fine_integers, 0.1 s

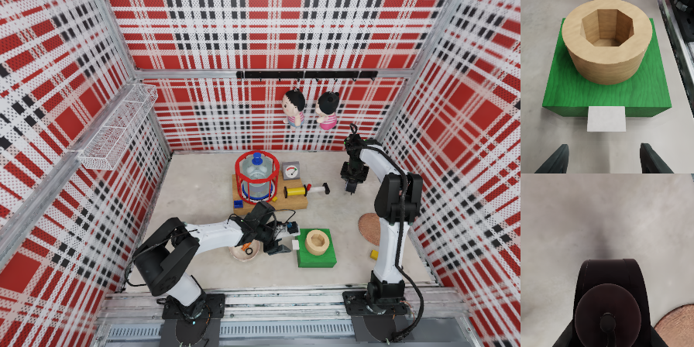R 464 -347 95, 14 -26 -95, -49 -86 16, 44. L 185 -20 78, -1 -76 -65, -100 2 0, 60. Camera -140 91 837, 66 -2 -75, -2 -100 1
46416,-34708,9530,28138,-7130,3000,4353,18519,-2014,7849,16889,-17235,7849,5996

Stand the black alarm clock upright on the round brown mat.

46149,-34797,10324,28058,-7110,2956,3256,18504,-2019,7876,16881,-17233,7857,5976
